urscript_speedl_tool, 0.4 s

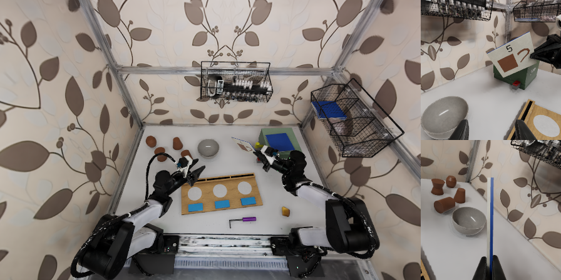R 214 684 480, -75 11 66, 60 -33 73, 5. L -55 682 413, 75 0 66, 66 -1 -75, 44. Camera 898, -1 77 63, 100 1 0

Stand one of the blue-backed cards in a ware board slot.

speedl(in_tool([0.023, -0.031, 0.024, 0.09, 0.08, 0.29]), a=5) # right
rq_move(255) # right
speedl(in_tool([0.000, 0.000, 0.000, 0.00, 0.00, 0.00]), a=5) # left
rq_move(133) # left
